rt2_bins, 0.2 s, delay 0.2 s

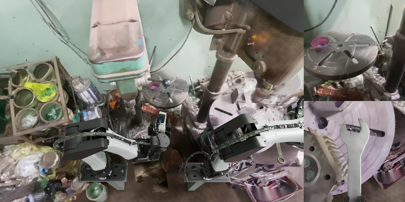R 109 -503 141, 45 -12 -88, -30 -95 -2, 12. L 210 -44 84, 95 -27 -18, -28 -96 -1, 50. Camera -184 -11 817, 56 3 -83, 1 -100 -3

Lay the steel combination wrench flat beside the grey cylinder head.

0 141 118 118 127 126 143 255 128 128 128 128 128 128 118
